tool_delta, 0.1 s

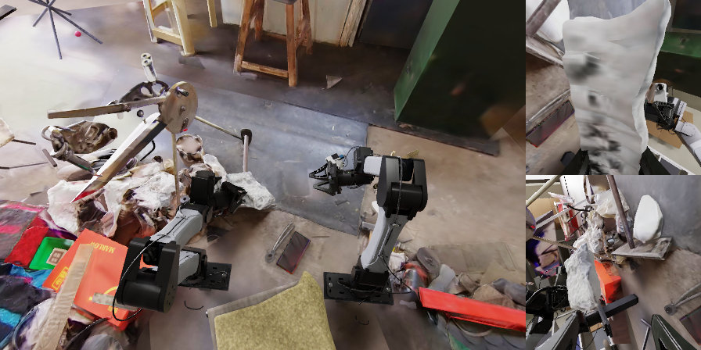R 206 889 503, -90 41 12, 39 90 -18, 65. L -51 854 426, 67 57 48, 37 -81 45, 37. Camera 1137, 2 86 51, 100 -2 0

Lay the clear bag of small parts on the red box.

R501501500500500500501 L514483463504520496463
